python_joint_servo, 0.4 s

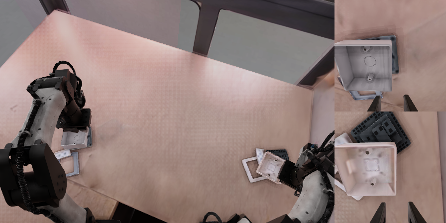R joints -49 74 52 -54 -1 -19, 168 -421 96, 16 -16 -97, -51 -86 6, 27. L joints 9 105 85 -74 -2 4, 318 289 105, -7 2 -100, 10 -99 -3, 27. Camera 21 -5 839, 46 -1 -89, 2 -100 2
right.servo_j([-0.863, 1.298, 0.907, -0.948, -0.017, -0.330])
right.gripper.move(0.027)
left.servo_j([0.163, 1.827, 1.491, -1.295, -0.028, 0.063])
left.gripper.move(0.027)

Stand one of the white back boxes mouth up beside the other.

right.servo_j([-0.865, 1.298, 0.907, -0.948, -0.016, -0.332])
right.gripper.move(0.026)
left.servo_j([0.163, 1.832, 1.489, -1.314, -0.030, 0.064])
left.gripper.move(0.026)
